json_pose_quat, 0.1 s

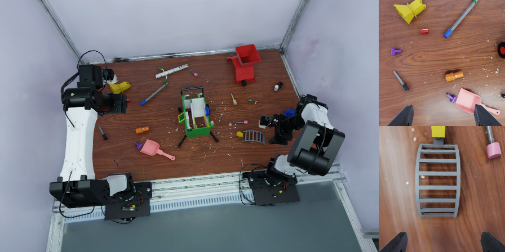R 181 -337 59, 13 39 -91, 97 -26 3, 74. L 268 291 260, 47 -7 -88, -14 -99 0, 62. Camera -199 45 936, 46 -2 -89, -9 -100 -2
{"right": {"position": [0.181, -0.337, 0.059], "rotation": [0.116, -0.774, -0.598, -0.174], "gripper": 0.074}, "left": {"position": [0.268, 0.291, 0.260], "rotation": [0.018, 0.967, -0.070, 0.246], "gripper": 0.062}}

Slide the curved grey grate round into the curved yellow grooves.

{"right": {"position": [0.177, -0.329, 0.059], "rotation": [0.137, -0.775, -0.590, -0.180], "gripper": 0.075}, "left": {"rotation": [0.017, 0.967, -0.070, 0.246]}}
